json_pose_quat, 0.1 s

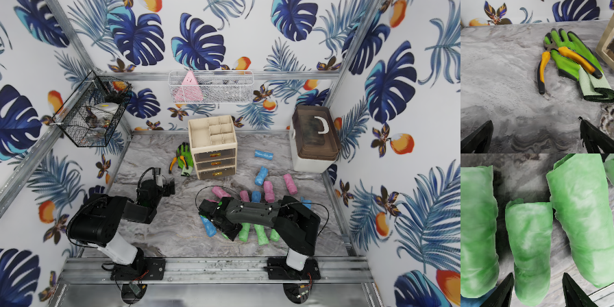R 141 -55 33, 5 -8 -100, -63 -77 3, 53. L 380 276 49, 89 2 -45, 0 -100 -4, 94. Camera -116 -58 886, 62 0 -78, 0 -100 0
{"right": {"position": [0.141, -0.055, 0.033], "rotation": [0.027, 0.941, -0.335, 0.037], "gripper": 0.053}, "left": {"position": [0.380, 0.276, 0.049], "rotation": [0.016, -0.851, 0.012, -0.525], "gripper": 0.094}}

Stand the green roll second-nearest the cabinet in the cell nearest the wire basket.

{"right": {"position": [0.146, -0.053, 0.012], "rotation": [0.017, 0.943, -0.331, 0.037]}}
